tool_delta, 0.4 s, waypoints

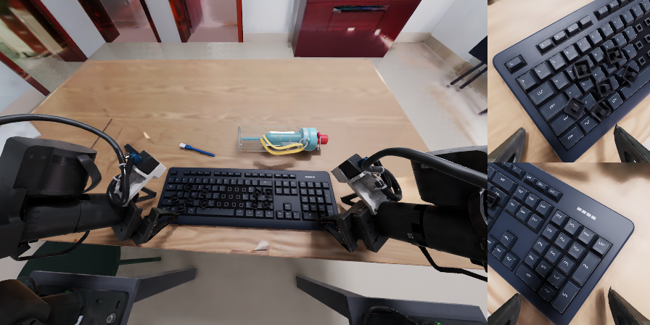R 189 354 86, -40 84 36, 83 16 54, 86. L -199 353 101, 43 84 32, 77 -17 -61, 87. Camera 388, -3 86 51, 100 3 0

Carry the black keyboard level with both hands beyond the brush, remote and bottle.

R488500515500497501499 L489497514501498499499
